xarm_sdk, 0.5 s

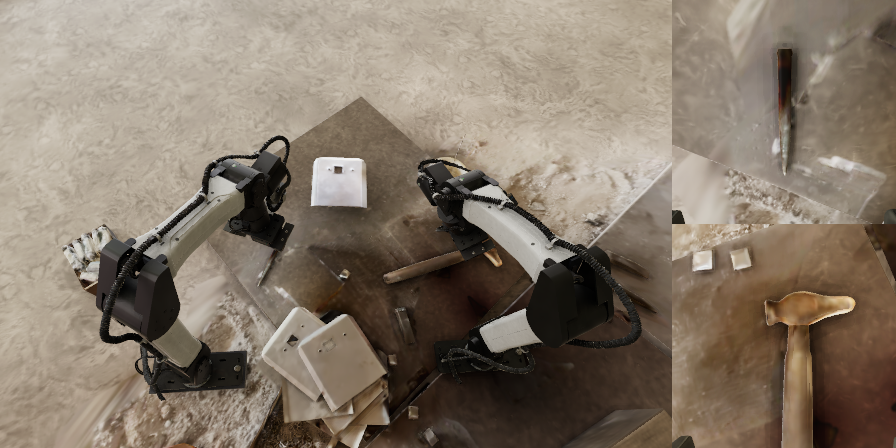R 253 -315 139, 13 -49 -86, -96 -27 0, 93. L 266 164 133, 1 0 -100, -42 -91 0, 93. Camera -118 23 920, 47 -3 -88, -6 -100 1
right.set_servo_cartesian([252.8, -315.3, 139.2, 179.7, -30.3, -74.0])
right.set_gripper_position(842)
left.set_servo_cartesian([266.3, 164.5, 133.4, -179.7, -0.7, -24.7])
left.set_gripper_position(839)

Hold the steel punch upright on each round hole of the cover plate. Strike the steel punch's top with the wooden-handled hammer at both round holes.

right.set_servo_cartesian([251.4, -312.8, 138.0, 180.3, -29.1, -74.8])
right.set_gripper_position(850)
left.set_servo_cartesian([266.6, 164.3, 135.5, -179.8, -1.0, -24.7])
left.set_gripper_position(850)
